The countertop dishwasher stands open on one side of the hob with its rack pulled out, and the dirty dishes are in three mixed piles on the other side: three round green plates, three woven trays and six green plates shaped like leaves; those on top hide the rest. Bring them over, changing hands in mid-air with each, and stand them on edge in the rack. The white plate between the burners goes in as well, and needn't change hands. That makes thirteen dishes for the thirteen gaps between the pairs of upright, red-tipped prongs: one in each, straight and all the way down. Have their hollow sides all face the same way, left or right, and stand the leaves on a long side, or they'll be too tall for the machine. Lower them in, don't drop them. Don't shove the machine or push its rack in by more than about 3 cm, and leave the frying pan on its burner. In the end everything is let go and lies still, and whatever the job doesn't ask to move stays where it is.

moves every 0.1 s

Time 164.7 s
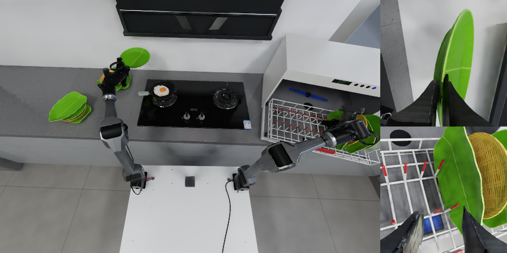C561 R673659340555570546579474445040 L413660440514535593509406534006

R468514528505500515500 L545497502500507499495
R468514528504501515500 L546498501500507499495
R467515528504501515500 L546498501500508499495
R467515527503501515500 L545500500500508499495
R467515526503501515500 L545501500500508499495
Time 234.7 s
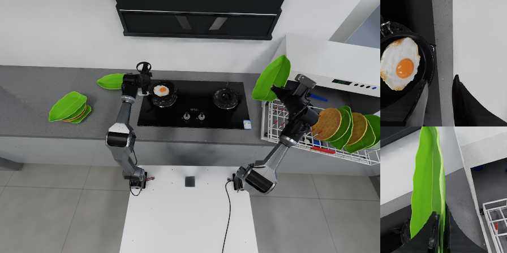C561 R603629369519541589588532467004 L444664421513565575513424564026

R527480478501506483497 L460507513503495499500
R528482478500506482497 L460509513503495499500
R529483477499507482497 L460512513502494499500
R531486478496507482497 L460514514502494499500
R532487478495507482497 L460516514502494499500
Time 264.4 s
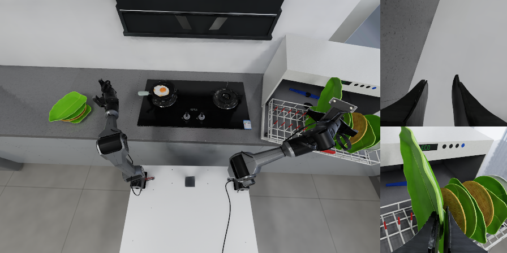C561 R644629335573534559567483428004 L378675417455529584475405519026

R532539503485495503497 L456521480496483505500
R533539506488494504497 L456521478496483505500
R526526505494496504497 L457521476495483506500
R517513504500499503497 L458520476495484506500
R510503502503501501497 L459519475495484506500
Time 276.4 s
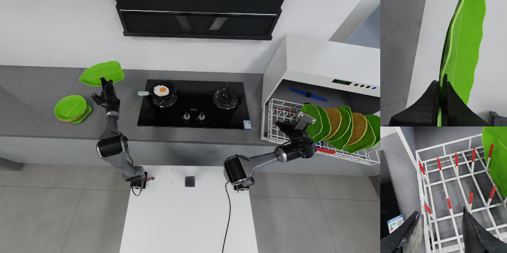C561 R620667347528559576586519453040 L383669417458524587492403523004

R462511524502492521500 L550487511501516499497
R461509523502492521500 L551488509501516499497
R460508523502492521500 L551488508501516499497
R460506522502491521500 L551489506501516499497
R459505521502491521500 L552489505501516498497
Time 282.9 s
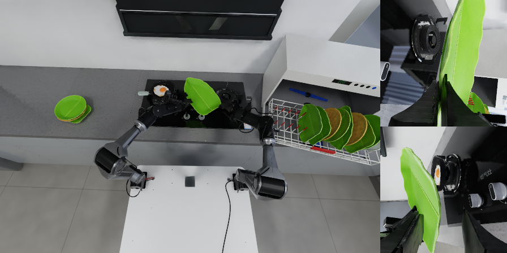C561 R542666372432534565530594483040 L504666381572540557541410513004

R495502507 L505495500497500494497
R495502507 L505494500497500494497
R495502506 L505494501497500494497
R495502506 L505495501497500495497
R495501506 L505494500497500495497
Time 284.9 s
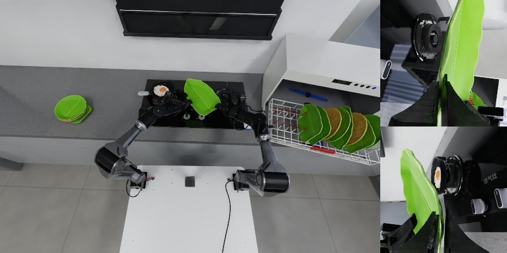C561 R537669377432533566530594484005 L504667381572541556540410515004

R501497499 L505491501499500495497
R501497499 L505491501499500495497
R501497499 L505491501499500495497
R501497499 L505491501499500495497
R501497499 L505491501499500495497
R501497499 L505491501499500495497
R501497499 L504491501499500495497
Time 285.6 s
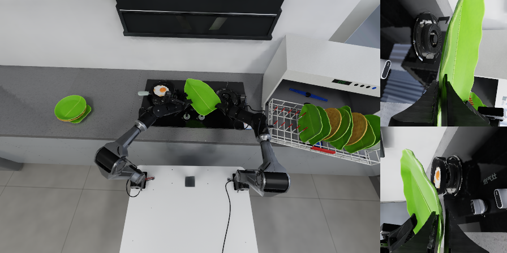C561 R537668377433533566531594484005 L504667381572541556540409515004

R500498499 L504492501500500496497
L503493501500500496497
L502493500499500497497
L501493501499499497497
L502493500499499497497
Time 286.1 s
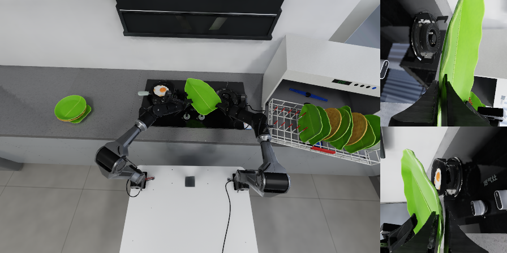C561 R537668377433533566531594484005 L504666381573540556539409515004

L501494500499499497497
L501494500499499497497
L501494500500499497497
L501494500500499497497
L501494500500499497497
L501494500500499497497
L501494500500499497497
L501494500500499497533
L501494500500499497533
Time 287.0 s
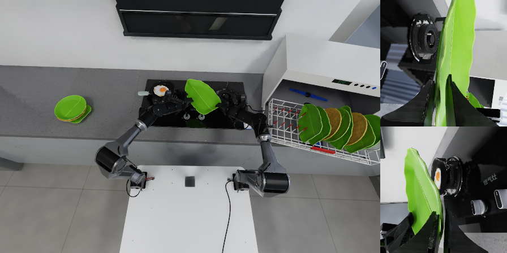C561 R537668377433534566530594483005 L504665382573539557537408515022

L501496499499500498523
L501500497499501499505
L501501497
L500503497
L500503497
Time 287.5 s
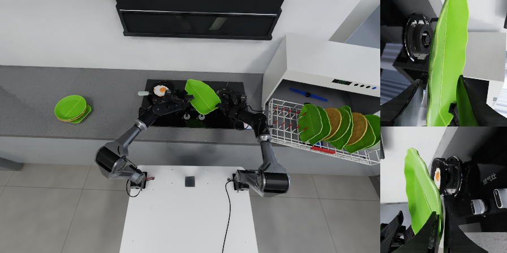C561 R537668377433534566530594483004 L505664382573537557535407515035

L500504497
L499504497
L499504497
L499504497
L499504498
L499504498
L500504498
L500504498
L493501492
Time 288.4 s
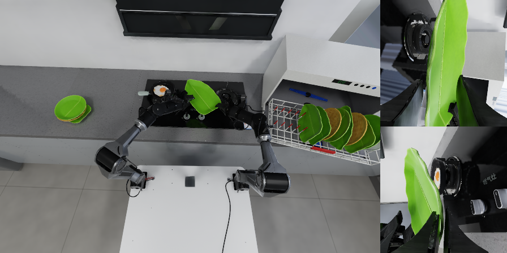C561 R537668377433534566531594483004 L505663382573537557535407515035

L487498487
R501493504507498496497 L480496480
R501487507513497491497 L475496478498501502500
R506482510518497488497 L468501485496497503490
R512480511519498487497 L463507493494493503490
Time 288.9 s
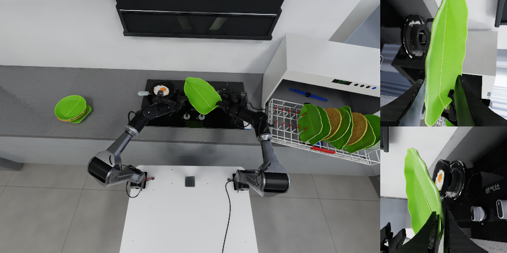C561 R538664379433531568540592498004 L495657376573535559534407514029

R521479512518501485497 L460514505492489503495
R527478511518502485497 L459518512490487503500
R533479509517504484497 L460520517490486503500
R536481506516504484497 L460521519490485503500
R538482503515505483497 L459521520490485503500
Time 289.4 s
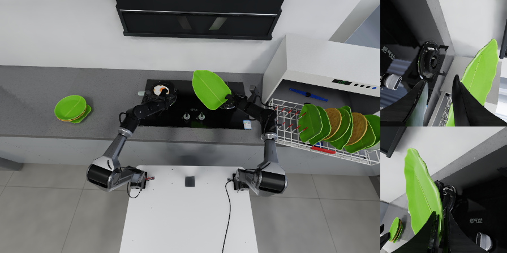C561 R550656383442527577559579516004 L479659382560541569532409527026

R539481501514506483497 L459521520490484502500
R540481498513507483497 L459521519491484502500
R541482496511507484497 L459520520491484501500
R541484494510508484497 L458521520491484501500
R541485493509509484497 L457522520490484501500
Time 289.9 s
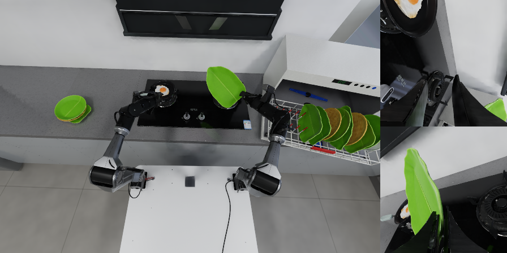C561 R567648381455526586577559522004 L463663388544547576525412540026

R541487491508510484497 L456522519490484501500
R541487489507510484497 L456522518491483501500
R541488487506511484497 L455522517491483501500
R542489486505511484497 L454521516491483501500
R541490484504512484497 L453520515492483501500
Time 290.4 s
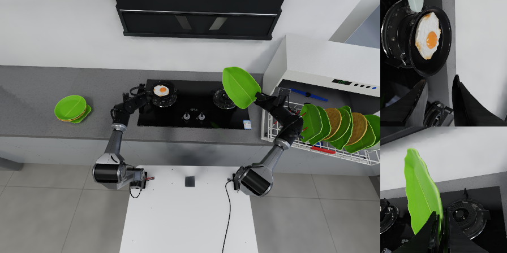C561 R583643375473528592592537516004 L445667394526554580514416552026

R541491483504513485497 L453520513492483501500
R541492481503514485497 L453521511492483501500
R541492480502514485497 L452520510492483500500
R541493479501515485497 L451520508493483500500
R540494477500515486497 L451519507493483500500
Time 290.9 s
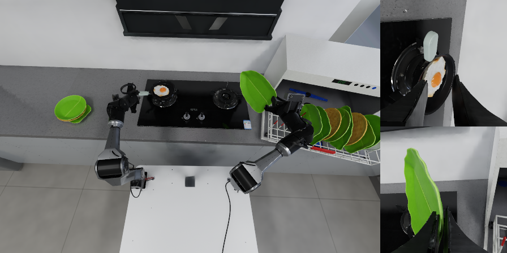C561 R597640366496529596599513501004 L428672398509559580501419559026

R540495476500516486497 L451519505493483501500
R540496474499517486497 L450519504493483501500
R540496473499518487497 L450519502493483501500
R539497472498519487497 L450519501493483500500
R539498470499520488497 L450518499494483500500
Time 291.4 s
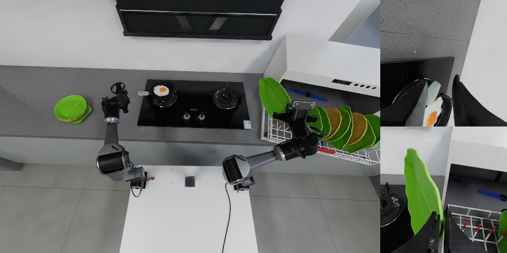C561 R610638353522531593597490480004 L410676399492564577486423562026

R540498469499521488497 L449518497494483500500
R541499469500521489497 L449518495494484501500
R543501469502522491497 L449517494494484501500
R545502471506522493497 L450517493494484501500
R549501473510523493497 L450517491495483501500
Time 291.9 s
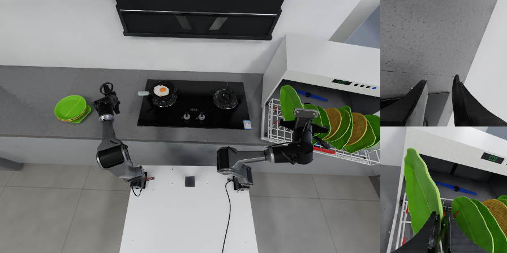C561 R620637341550526583586470458004 L392680398477567570471426561026

R554505478515522497497 L450517489495483501500
R556508483519520500497 L450516488495483501500
R556513489519516504497 L450514488495484502500
R555517495517513506497 L451514486496484502500
R541515496512509507497 L451514484496484502500
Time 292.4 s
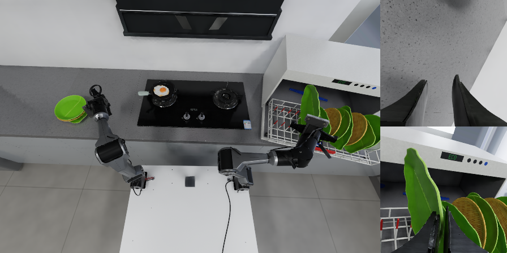C561 R637640338565510576575477439004 L374685394463570561457429556026

R527511496508507506497 L451514483496484502500
R516507496505504505497 L451513483496485502500
R511505497504503504497 L452513482496485502500
R510505498503502504497 L452513481497485502500
R510506497503502504497 L453513480497485503500
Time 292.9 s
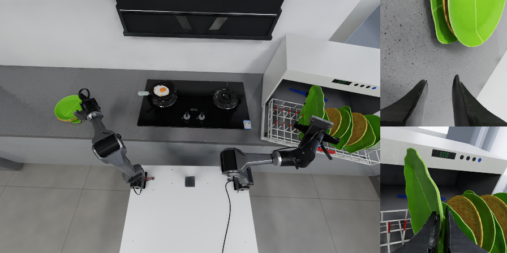C561 R641642337567509574574480436004 L357689388452572551446430547026

R510506497503503504497 L466510485497490503500
R509505498503502504497 L469509486497491503500
R509506498503502505497 L470509486497492503500
R509506497503502505497 L469509485497492503500
R509506498503502505497 L477507488497494503500
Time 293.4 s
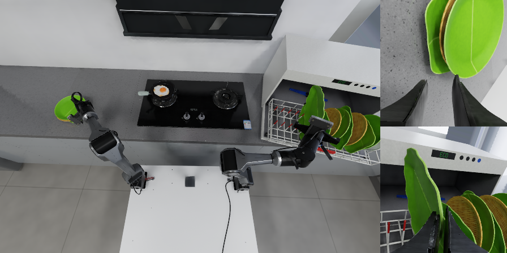C561 R641641337567508574574479436004 L346693385446572544440431541026

R509506498503502505497 L480507490497496503500
R509506498503502505497 L482506492497496503500
R509506498503502505497 L482507492497497503500
R509506498503502505497 L483506492497497503500
R509506498503502505497 L484506492497497503500
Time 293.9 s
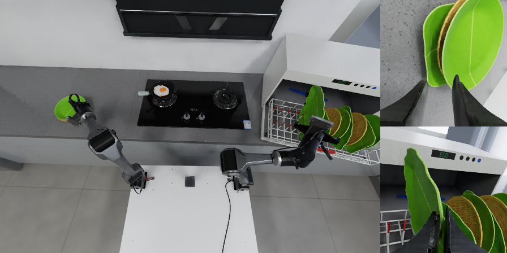C561 R641641337567508574574479436004 L341695384445572542439431538026

R509506497503502505497 L485505492497497503500
R509506497503502505497 L485504492497497503500
R507505498503502504497 L486504492496498503500
R506504499503502503497 L488502493496499503500
R506504498503502503497 L491501493497499503500
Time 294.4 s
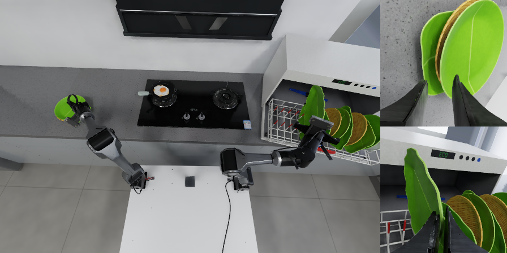C561 R641642337567508574574480435004 L339697383444572540438431537026

R507504498502502503497 L493501493497499503500
R507504498502502503497 L494501493497500503500
R506504498502502503497 L494501493496500503500
R506504498502502503497 L494501493496500503500
R506504498502502503497 L494501493496500503500
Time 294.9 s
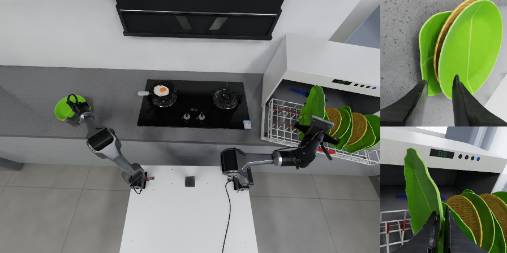C561 R642642337567509574574481435004 L338697384443572541438430536026

R507504498502502503497 L494501493496500503500
R506504498502501503497 L495501493496500503500
R506504498502501503497 L495501493496500503500
R505504499502501503497 L495502493497499502500
R505504499502501503497 L496502494
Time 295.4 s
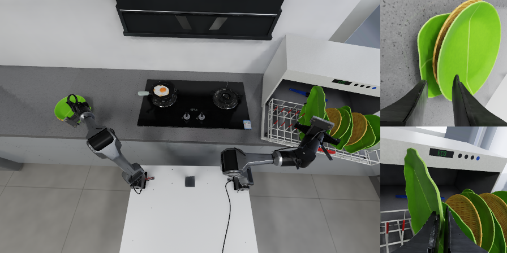C561 R642642337567509573574481435004 L338696383442571540439430537026

R504504499502501503497 L496502494
R505503499502501503497 L497502495
R505503499502501503497 L497502495
R505504499502501503497 L497502495
R505503499502501503497 L497502495
R505503499502501503497 L497502495
R504503499502501503497 L497502495
R504503499502501503497 L497502495
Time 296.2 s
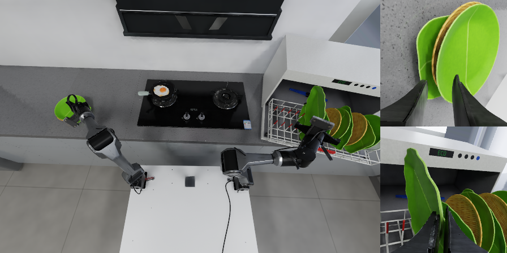C561 R642642337567509573574481435004 L337696383441571539440430537026

R504503499502501503497 L498502496
R505503499502501503497 L500502497
R505503499502501503497 L500503498
R504503499 L500502498
R503502499 L501502498
R503502499 L501503498
R503502499 L500503498
R503502499 L501503498
R503502499 L501503499
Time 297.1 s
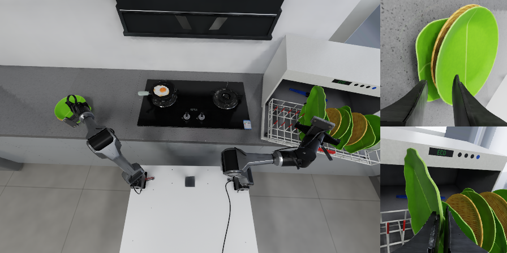C561 R642643337567509573574483435004 L337696382441571539440429537026

R503502499 L501503499
R503502499 L501503499
R502501499 L501503499
L501503499
L501502499
L501502499
L501502499
L501502499
R503510501496498498497 L492510505500500498500
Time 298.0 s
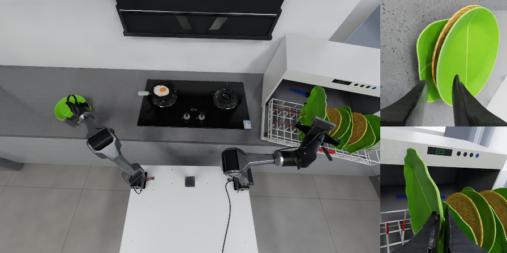C561 R643643337567509573574485434004 L336697382441571538439430538026

R506521502492495496497 L484519510501500497500
R503525504491495496497 L482518512
R498524505492496498497 L485511511
R495522506494498501497 L488504509
R494519507495498500497 L489500509
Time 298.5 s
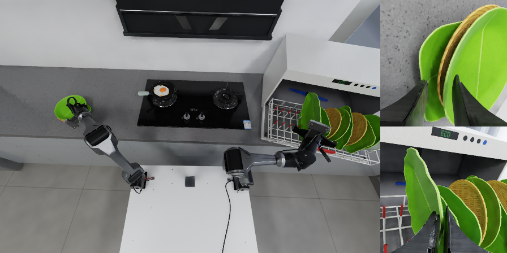C561 R645653337565515574575480438004 L331706385444574537437433538026

R497522506494499501497 L489500508
R499524505494499501497 L490501508
R501525505494499503497 L493498506
R503527505494498504497 L495494505
R504528505494498505497 L497491503
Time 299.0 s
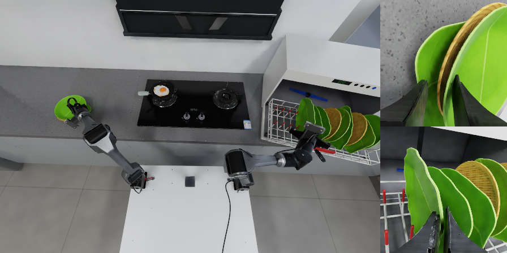C561 R646663339565523573576481438004 L329709387444574537437433538026

R504528505493498505497 L498489503
R501519504494498503497 L498490502502501502473
R499510502496498500497 L498490502502501502473
R497503501497498499497 L498490502502501502487
R496501501498498498497 L500494499501499500494
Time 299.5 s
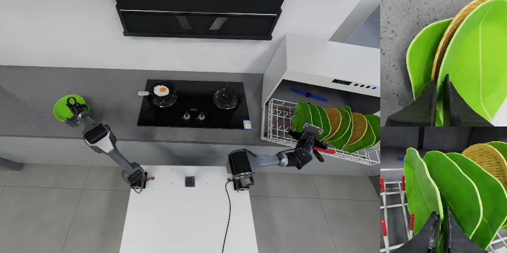C561 R648669340563528572577483439004 L328708387443573538439431539007

R496500502498498499497 L500495499501499499494
R496500501498498498497 L501495500501499499494
R496500501498498498497 L501489499
R496500501498498498497 L501483499
R496500501498498499497 L505475495
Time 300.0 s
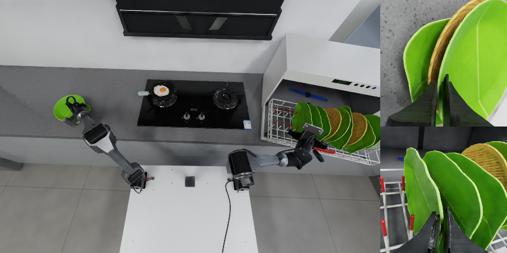C561 R648669340563528572577483439004 L328706388443573538438432539006

R496501501498498499497 L510468491
R496500501498498498497 L515461486
R496500501498498498497 L516456486
R496501502498498498497 L515457487503500501495
R496500501498498499497 L510467492503500502496
